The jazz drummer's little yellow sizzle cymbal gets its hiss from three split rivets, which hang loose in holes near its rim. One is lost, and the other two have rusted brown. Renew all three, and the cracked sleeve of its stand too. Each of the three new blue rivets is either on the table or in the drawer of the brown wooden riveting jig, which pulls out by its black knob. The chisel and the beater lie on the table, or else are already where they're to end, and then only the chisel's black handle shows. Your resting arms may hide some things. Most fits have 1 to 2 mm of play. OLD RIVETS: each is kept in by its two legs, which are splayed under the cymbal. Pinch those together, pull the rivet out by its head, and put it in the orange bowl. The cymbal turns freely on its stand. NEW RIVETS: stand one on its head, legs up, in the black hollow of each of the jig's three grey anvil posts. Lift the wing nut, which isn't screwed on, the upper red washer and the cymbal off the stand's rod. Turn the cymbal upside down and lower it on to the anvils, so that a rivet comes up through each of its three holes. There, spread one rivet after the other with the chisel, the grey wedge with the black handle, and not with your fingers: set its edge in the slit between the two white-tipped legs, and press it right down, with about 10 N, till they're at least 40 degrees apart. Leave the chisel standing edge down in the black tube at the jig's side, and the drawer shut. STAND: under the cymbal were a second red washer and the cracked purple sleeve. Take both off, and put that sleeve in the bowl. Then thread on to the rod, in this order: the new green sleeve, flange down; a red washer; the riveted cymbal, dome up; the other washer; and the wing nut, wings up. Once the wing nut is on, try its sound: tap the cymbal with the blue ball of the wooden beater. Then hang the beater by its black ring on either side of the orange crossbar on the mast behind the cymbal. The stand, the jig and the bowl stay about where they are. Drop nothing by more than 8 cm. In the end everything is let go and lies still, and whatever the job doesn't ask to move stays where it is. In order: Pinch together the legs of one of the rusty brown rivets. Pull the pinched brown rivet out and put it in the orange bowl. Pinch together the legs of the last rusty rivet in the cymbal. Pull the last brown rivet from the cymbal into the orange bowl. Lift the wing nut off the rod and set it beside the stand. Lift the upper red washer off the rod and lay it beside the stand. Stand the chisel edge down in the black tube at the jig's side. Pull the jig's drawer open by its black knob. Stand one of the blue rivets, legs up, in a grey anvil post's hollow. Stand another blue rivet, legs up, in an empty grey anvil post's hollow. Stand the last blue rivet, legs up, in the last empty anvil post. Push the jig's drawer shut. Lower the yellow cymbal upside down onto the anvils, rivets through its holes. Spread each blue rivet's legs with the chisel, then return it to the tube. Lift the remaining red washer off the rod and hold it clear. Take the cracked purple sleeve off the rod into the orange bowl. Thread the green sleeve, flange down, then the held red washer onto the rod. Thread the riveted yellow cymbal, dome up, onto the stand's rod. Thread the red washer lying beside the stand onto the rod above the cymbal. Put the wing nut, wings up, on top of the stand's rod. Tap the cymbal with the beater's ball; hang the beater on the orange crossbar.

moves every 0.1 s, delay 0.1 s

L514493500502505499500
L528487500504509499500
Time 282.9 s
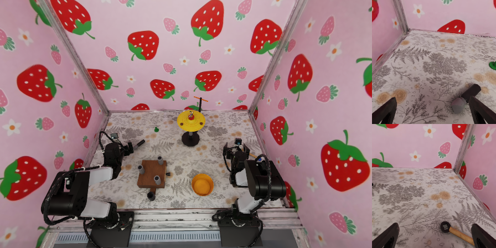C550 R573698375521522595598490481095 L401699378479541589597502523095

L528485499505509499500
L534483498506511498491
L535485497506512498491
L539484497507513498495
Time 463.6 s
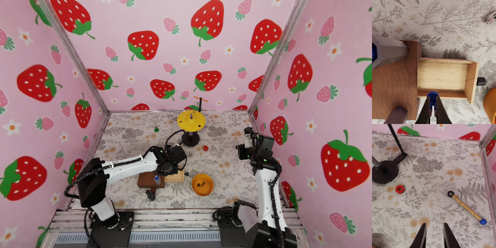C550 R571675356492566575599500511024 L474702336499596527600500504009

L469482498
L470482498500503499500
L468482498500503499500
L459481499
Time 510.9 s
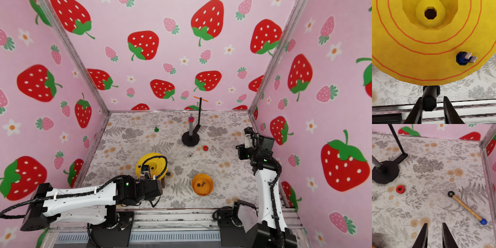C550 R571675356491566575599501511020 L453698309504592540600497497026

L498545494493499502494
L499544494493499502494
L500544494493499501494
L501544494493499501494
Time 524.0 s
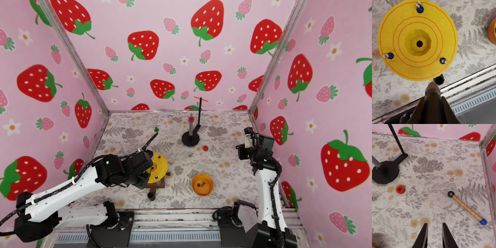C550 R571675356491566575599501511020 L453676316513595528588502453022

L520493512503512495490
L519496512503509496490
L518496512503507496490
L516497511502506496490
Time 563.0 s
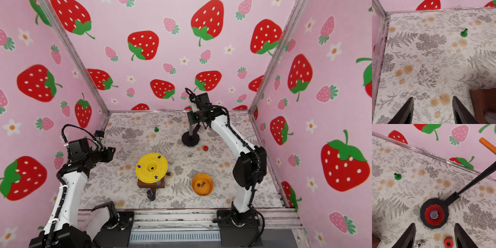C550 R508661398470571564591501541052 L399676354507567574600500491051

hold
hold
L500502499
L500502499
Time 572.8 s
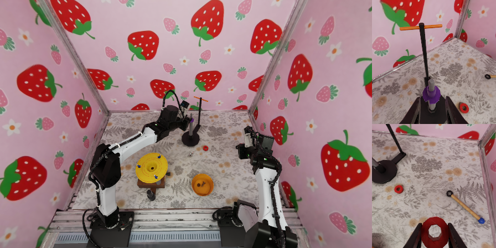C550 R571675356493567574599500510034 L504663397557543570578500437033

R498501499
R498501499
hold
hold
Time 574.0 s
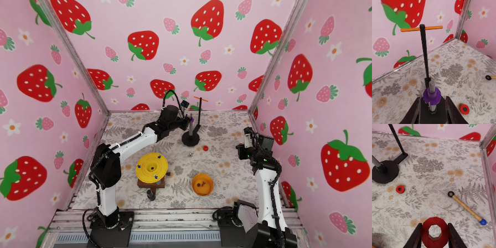C550 R571675356491566575599500511034 L504663398556542571578500438033

L506513508
L505508507
L504504506
L503502505
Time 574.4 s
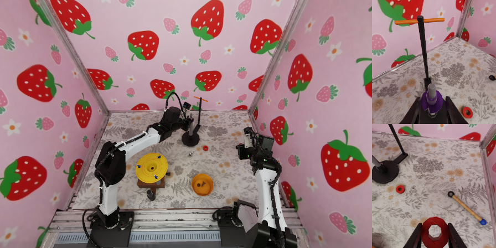C550 R571675356491566575599500511034 L506669401556543571578500438033

L503502503
L503503503
L503505504500500500500
L503506504
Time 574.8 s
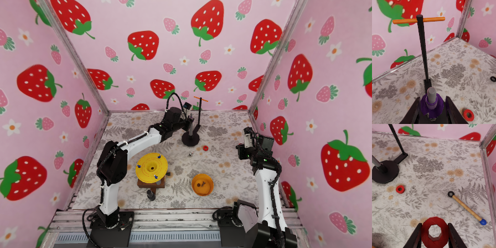C550 R571675356491566575599500511034 L507670402557542571578500438033

L502504503
L501502501
hold
hold
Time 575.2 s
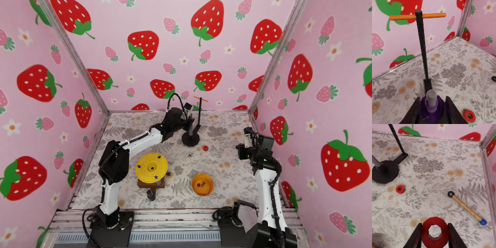C550 R571675356491566575599500511034 L508671402556543571578500438033

L500499500500500500495
L500499500500500500495
L500499500500500500494
L500500499500500500494
L500501499500500500494
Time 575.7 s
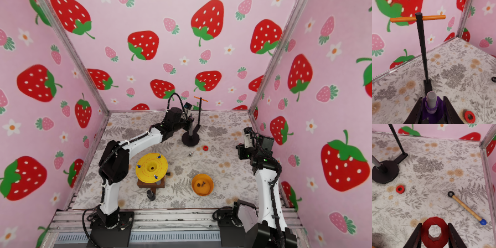C550 R571675356491566575599500511034 L508671402556542571578500438024

L500501499500500500494
L499501500500500500494
L499501500500500500494
L499502499499500500494
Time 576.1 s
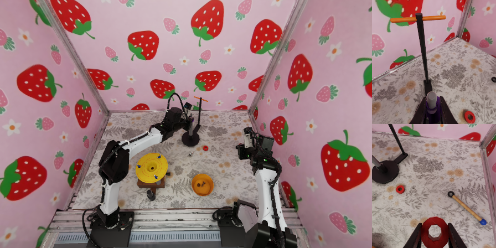C550 R571675356491566575599500511034 L508670402557542571578500438017

L500501499499501500494
L500502499499501500495
L500502499499501500495
L500502499499501500495
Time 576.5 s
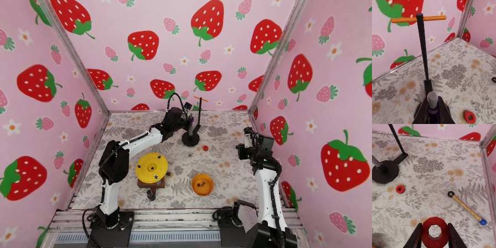C550 R571675356491566575599500511034 L508670403556542571578500438013

L500501499499501500507
hold
hold
hold
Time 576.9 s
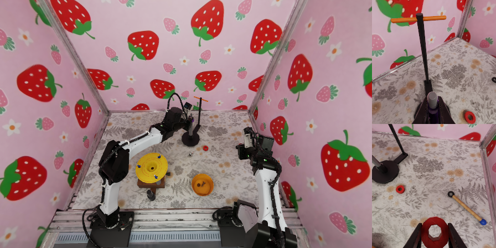C550 R571675356491566575599500511034 L508670403556542571578500438013

hold
hold
hold
hold
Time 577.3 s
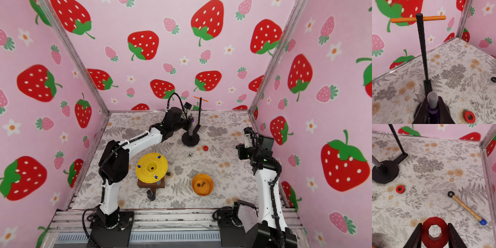C550 R571675356491566575599500511034 L508670403557542571578499437013

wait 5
L500491499500500501505
L500480499
L500470499
L500463499
L499461498
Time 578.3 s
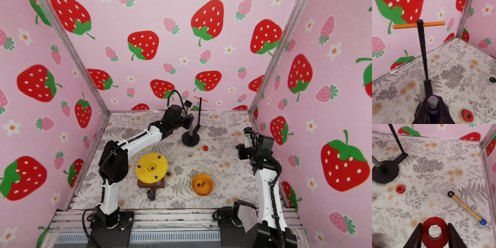C550 R571675356491566575599500511034 L508665403557544570578500437013

L499460498
L499459497
L499460495
L502479482499498501500
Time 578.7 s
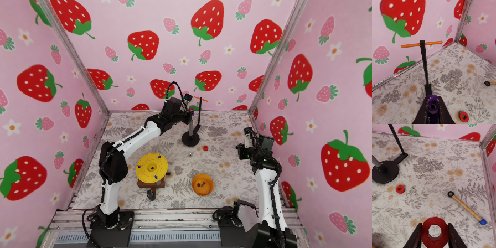C550 R571675356491566575599500511034 L508655403557543570578500437013

L503499470496497503500
L503509469495497504500
L501509465496495503500
L497504467498493501500
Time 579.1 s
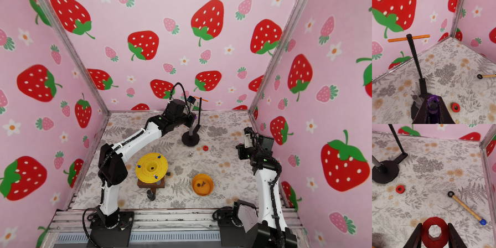C550 R571675356491566575599500511034 L511657394557549566576500435013

L495504465499492500500
L494496478501493498500
L498495478501493498500
L499497476501493498500
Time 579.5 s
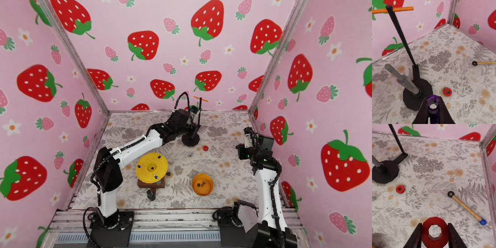C550 R571675356491566575599500511034 L513665382553557563577500436013

L499502470500492499500
L498497477501493498500
L499497477502493497500
L498499476501492498500
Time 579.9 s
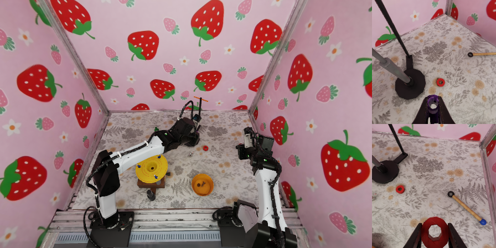C550 R571675356491566575599500511034 L515670372550561561577500437013

L497504471500491499500
L498498479501492497500
L498501477501493498500
L497503476500492499500
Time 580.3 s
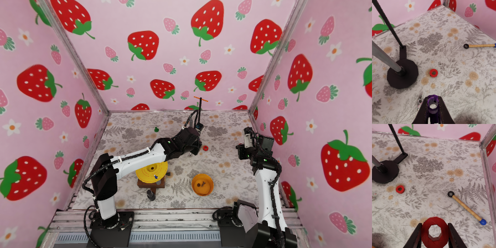C550 R571675356491566575599500511034 L516675363548564560578500438013

L497506472500491499500
L497501478501492499500
L496504476500492499500
L495505476499492500500
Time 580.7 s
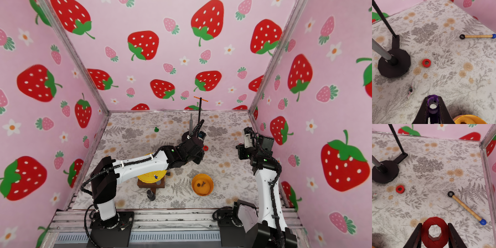C550 R571675356491566575599500511034 L518681352545567559579499439013

L495510471499491501500
L494506478500492500500
L495508476499492501500
L494511476499492501500
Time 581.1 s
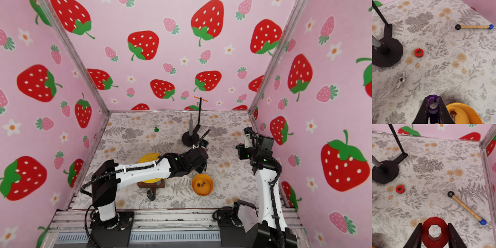C550 R571675356491566575599500511034 L520685343543570557580499441013

L495515472499491502500
L494514479499492502500
L495517477499492503500
L494521478499492504500
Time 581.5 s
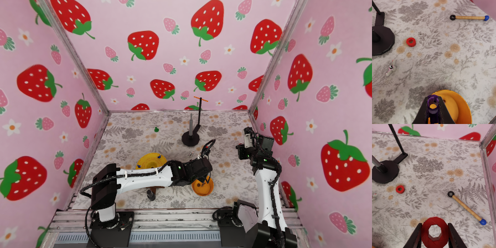C550 R571675356491566575599500511034 L522688332542572555581497442013

L494525478499492505500
L494526479499493505500
L493524484499493505500
L491521491500492504500
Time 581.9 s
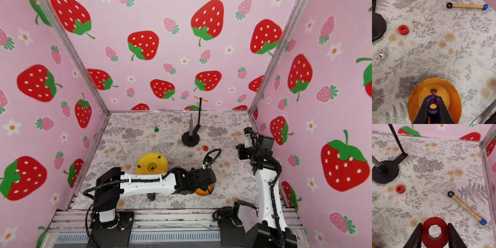C550 R571675356491566575599500511034 L523694323539576552582497443013

L491519496501493504500
L491516499502493503500
L492515499503494503500
L492515499503495503500
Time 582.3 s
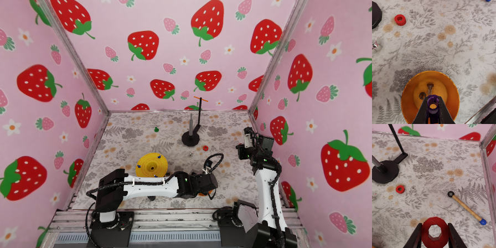C550 R571675356491566575599500511034 L523697321537577552584496446013

L493515498503495503500
L493514499503495503500
L494512501503495503500
L493510503504495503500
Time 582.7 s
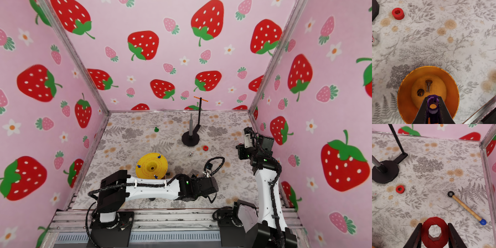C550 R571675356491566575599500511034 L523700319536578551584497446013

L493507504504496502500
L493505505504496502500
L493504505504496502500
L493504505504496502500
L493504505504496502500
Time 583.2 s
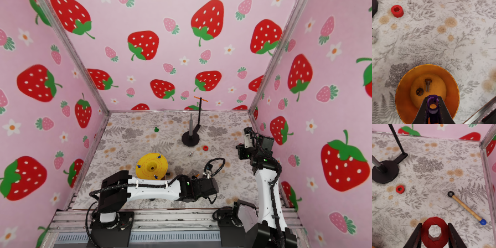C550 R571675356491566575599500511034 L523701319535578552585497447013

L493504504504497502500
L495504503503498502500
L498502502
hold
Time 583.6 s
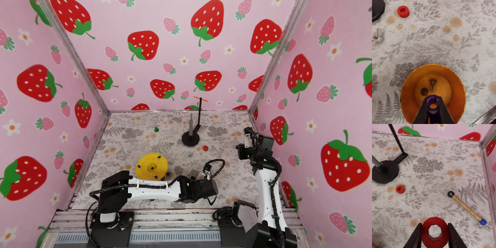C550 R571675356491566575599500511034 L521702320532577555586501449013

hold
hold
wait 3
L505509500500500497500
L509517501500500495500
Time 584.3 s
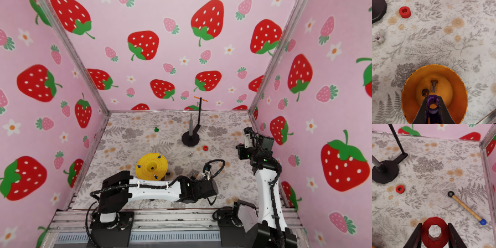C550 R571675356491566575599500511034 L521702320532577556586501450013

L509520501500500495500
L505521500
L503516500500500498500
L501512499
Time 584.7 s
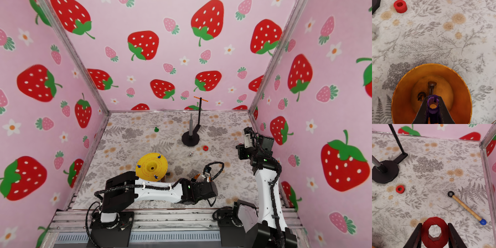C550 R571675356491566575599500511034 L522708320533576556586500450013

L500511499500500499500
L499511499499500500500
L499511500
L498511500499500501500
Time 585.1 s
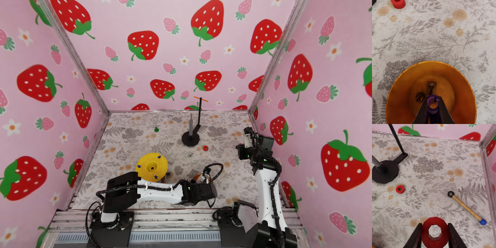C550 R571675356491566575599500511034 L522712320533576556586499450013

L497512500
L497510499
L498507499
L499504500
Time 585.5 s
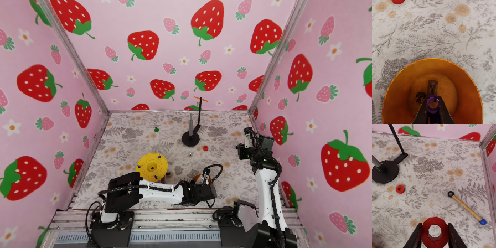C550 R571675356491566575599500511034 L521714320532577556586500450013

L500503500500500500514
L500503500499500500514
L499503500499500500510
L499502500
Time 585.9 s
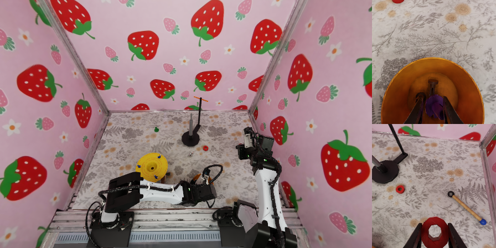C550 R571675356491566575599500511034 L521714320532577556586500450027

hold
hold
hold
hold
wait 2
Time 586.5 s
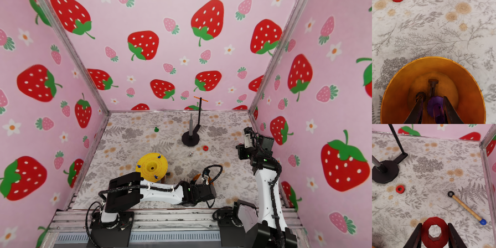C550 R571675356491566575599500511034 L521715320532577555586500450027

hold
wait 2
L500482500
L500465500
L494454516
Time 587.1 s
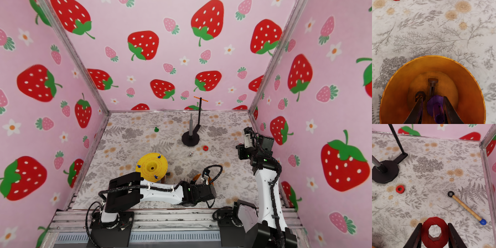C550 R571675356491566575599500511034 L520715320531578555586501449027

L491442532502500498500
L485447544503500497500
L482459548503500498500
L482471543503502499500
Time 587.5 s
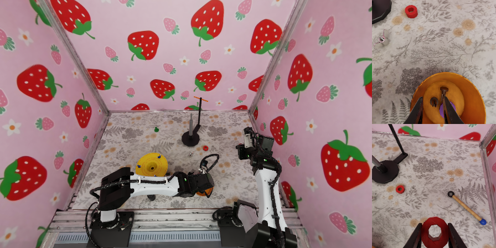C550 R571675356491566575599500511034 L516703331531577556588499453027

L482480539503504500500
L481483538503505499500
L481482539504504498500
L490481527504504496500
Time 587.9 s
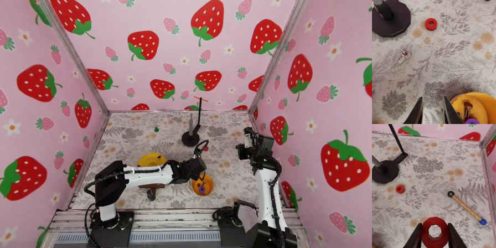C550 R571675356491566575599500511034 L508703344528578556588502453027

L491480527505505495500
L489481529505505495500
L484481536506504495500
L489480531506503495500
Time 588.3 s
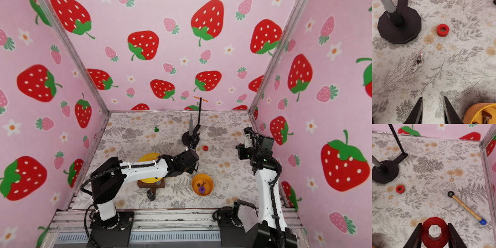C550 R571675356491566575599500511034 L503703352530577557588501452027

L489480529506503495500
L489481530507504495500
L483482534507504495500
L477483541508503495500
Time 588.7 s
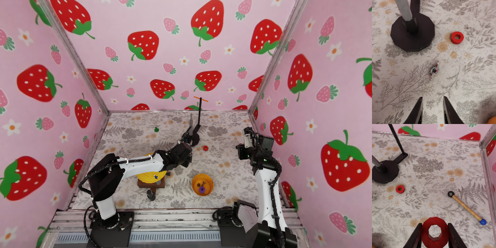C550 R571675356491566575599500511034 L497704361530576558588501453027

L477483541508504494500
L480482539509505494500
L491480527508505494500
L491481526509505494500
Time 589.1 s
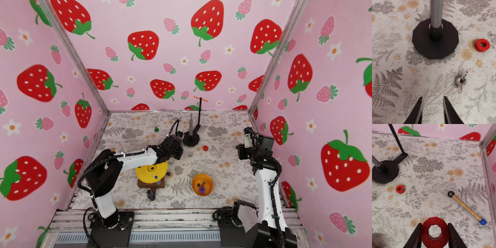C550 R571675356491566575599500511034 L487705372531574560589501454027

L488483528509505494500
L480488534509504495500
L474489539510503495500
L475492539510503496500
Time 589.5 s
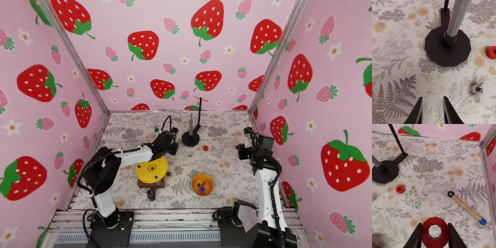C550 R571675356491566575599500511034 L479704382533570564589499454027

L477497536509505496500
L478501535509505497500
L476503534509505497500
L476502534509505497500
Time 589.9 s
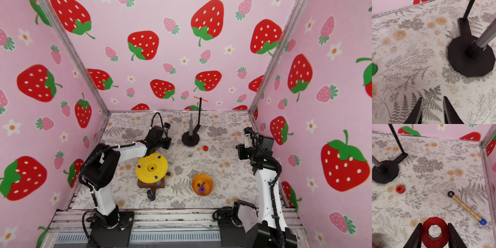C550 R571675356491566575599500511034 L469707392535566567589499455027

L486497525508505497500
L486496525509505497500
L484496527509505497500
L478499533510505496500
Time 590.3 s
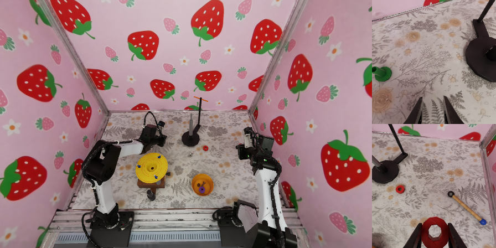C550 R571675356491566575599500511034 L463709398537563568589499454027

L482498527508503497500
L483494529510504497500
L486488531511505497500
L485487534512505497500
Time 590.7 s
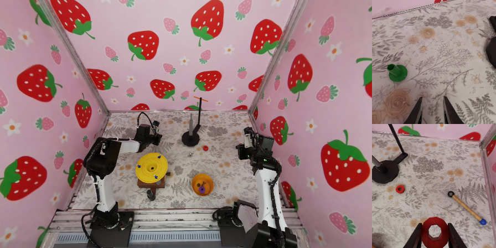C550 R571675356491566575599500511034 L454715404538561569589497454027

L483488533511503497500
L486487528511503498500
L492486524510504498500
L495486522510504498500
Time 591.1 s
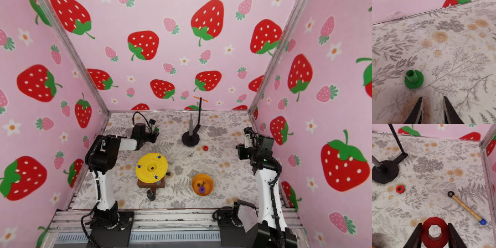C550 R571675356491566575599500511034 L447717410539558572589497454027

L495485522509504498500
L495486520509503499500
L495486518508503499500
L495486517508503499500
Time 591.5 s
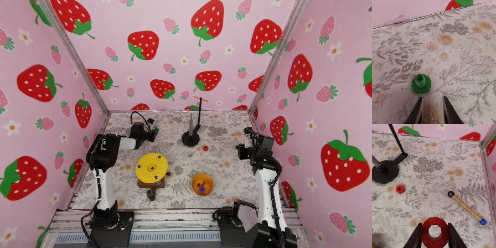C550 R571675356491566575599500511034 L445718413540556573589497454027

L495487517508503499500
L495487517508503499500
L498486515507503500500
L500485513507503500500
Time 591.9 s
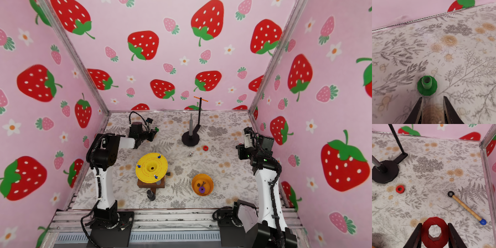C550 R571675356491566575599500511034 L443718415540555573588497453027

L501484512507503500500
L501486511507502500500
L501486511506502500500
L500486511506502500500
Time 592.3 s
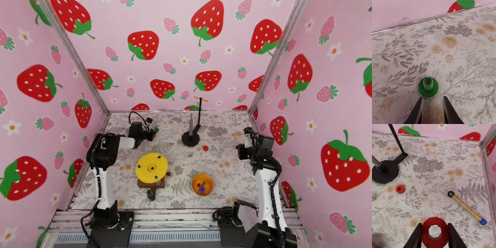C550 R571675356491566575599500511034 L443717416541554574588498453027

L500488509506502500500
L500492506504501500500
L500497503
hold
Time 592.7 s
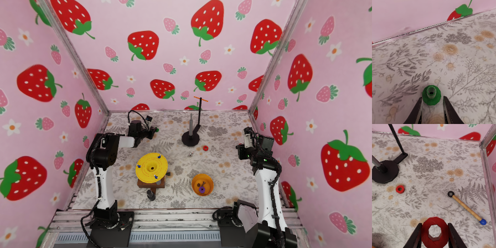C550 R571675356491566575599500511034 L443714418542551576588500452027

hold
hold
hold
L502506504
L504510507
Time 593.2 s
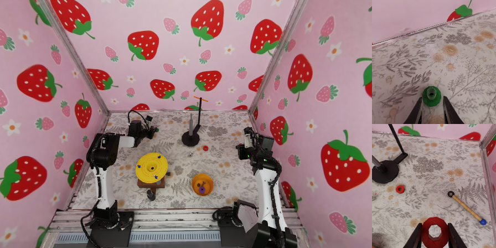C550 R571675356491566575599500511034 L443714419542550576587500451027

L505513509
L505512507
L504506504501500499500
L504503503
